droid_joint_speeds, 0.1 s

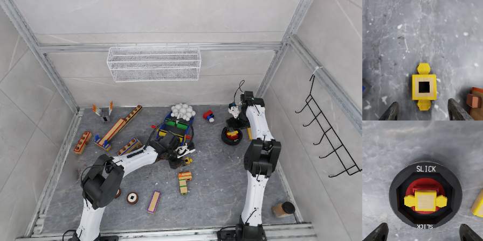R joints -8 135 130 -75 -4 -22, 494 -366 99, 17 5 -98, 24 -97 0, 77. L joints -42 123 87 -25 17 27, 352 -74 39, 16 -54 -83, -95 -30 1, 54. Camera -67 -30 912, 61 -4 -79, -5 -100 2

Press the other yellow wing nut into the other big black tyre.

[0.00, 0.00, 0.00, 0.00, 0.00, 0.00, 0.13, -0.03, 0.15, 0.07, 0.10, -0.01, -0.03, 0.39]
